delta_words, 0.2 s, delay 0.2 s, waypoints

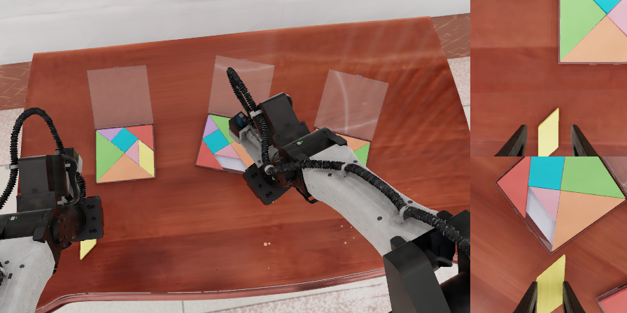R 51 808 288, -22 95 21, 76 4 65, 25. L -265 811 218, -5 94 35, 99 2 10, 44. Camera 858, 0 93 38, 100 0 0

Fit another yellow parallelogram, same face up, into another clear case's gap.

R left 32 up 16 away 22 tipaway 5 ccw 16 tipleft 4 close 10 L down 6 near 10 tipnear 2 open 1
